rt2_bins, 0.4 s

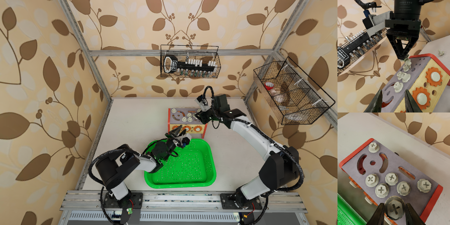R 408 -105 221, 57 47 -68, 63 -78 -2, 30. L 313 -7 213, 80 -58 14, -35 -64 -68, 33. Camera -112 57 875, 63 2 -77, 1 -100 -1

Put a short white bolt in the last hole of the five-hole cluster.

0 127 128 125 127 129 128 255 128 128 128 129 128 128 163
